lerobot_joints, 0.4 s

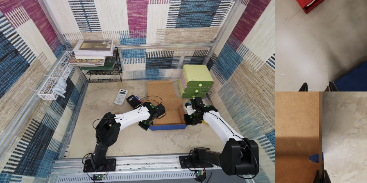R joints 0 71 48 -55 -4 -1, 233 -299 89, 19 6 -98, 3 -100 -6, 5. L joints -58 115 95 -72 -13 -113, 226 10 92, 15 16 -98, 81 -58 3, 28. Camera -109 46 883, 63 0 -78, -3 -100 -3
{"right_j1.pos": -0.2, "right_j2.pos": 71.2, "right_j3.pos": 47.8, "right_j4.pos": -54.8, "right_j5.pos": -3.6, "right_j6.pos": -1.4, "right_grip.pos": 5, "left_j1.pos": -58.2, "left_j2.pos": 115.1, "left_j3.pos": 94.8, "left_j4.pos": -72.4, "left_j5.pos": -13.1, "left_j6.pos": -113.3, "left_grip.pos": 30}

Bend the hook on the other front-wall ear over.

{"right_j1.pos": -0.1, "right_j2.pos": 71.4, "right_j3.pos": 48.3, "right_j4.pos": -55.5, "right_j5.pos": -3.7, "right_j6.pos": -1.3, "right_grip.pos": 0, "left_j1.pos": -58.2, "left_j2.pos": 114.7, "left_j3.pos": 95.7, "left_j4.pos": -72.8, "left_j5.pos": -12.7, "left_j6.pos": -112.7, "left_grip.pos": 30}
